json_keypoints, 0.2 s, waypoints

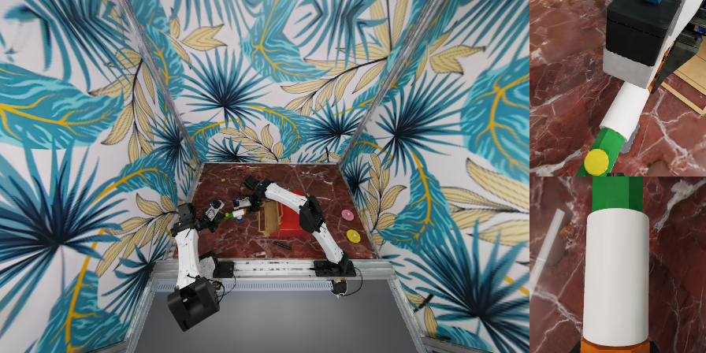R 280 154 94, -16 48 -86, 94 33 0, 33. L 217 262 167, 57 -59 -58, -70 -71 3, 0. Camera -105 62 890, 63 -2 -78, -1 -100 2
{"right": {"points": [299.6, 96.1, 197.4, 255.0, 144.8, 93.8, 304.9, 162.3, 94.0]}, "left": {"points": [149.3, 332.4, 236.7, 210.1, 254.9, 167.4, 224.2, 269.1, 166.7]}}

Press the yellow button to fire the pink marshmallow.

{"right": {"points": [297.7, 92.5, 200.5, 270.1, 145.7, 96.0, 289.2, 151.8, 96.0]}, "left": {"points": [161.7, 329.8, 232.5, 227.7, 256.4, 163.5, 241.4, 271.6, 163.5]}}
